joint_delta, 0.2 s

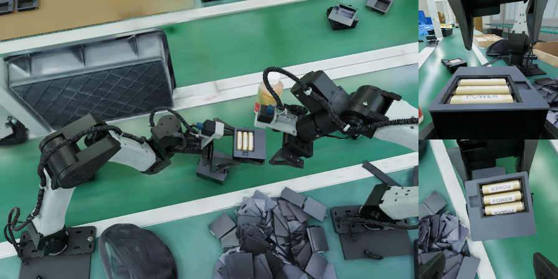R joints 49 71 62 -53 -19 -20, 158 -160 183, 6 55 -83, 96 -26 -10, 89. L joints -57 126 56 69 42 -1, 187 -75 121, -16 -99 -1, -99 16 1, 83. Camera -148 7 884, 43 -1 -90, -7 -100 -2

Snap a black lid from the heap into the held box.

R477445436472455561499 L500504500501500503477
